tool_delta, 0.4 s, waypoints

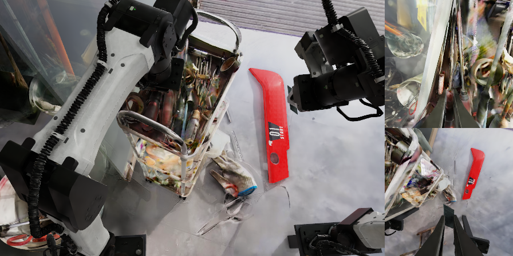R 240 496 297, -19 92 35, 97 13 20, 16. L -57 525 344, -4 97 26, 99 7 -14, 12. Camera 1044, 3 91 41, 100 -4 0

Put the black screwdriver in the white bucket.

R509487463495509522485 L524502439500518499488
